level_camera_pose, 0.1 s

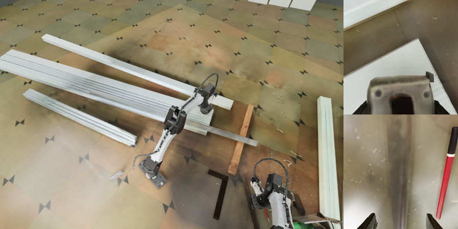R 440 1033 176, -1 100 -1, 100 1 4, 57. L 233 993 775, 25 93 28, 66 5 -75, 69. Camera 1095, 0 81 59, 100 0 0
R610758294499600499600501504057 L558748444525593528566505425069

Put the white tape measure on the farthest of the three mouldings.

R610758294499600499600501504056 L558752449529593524563500422027
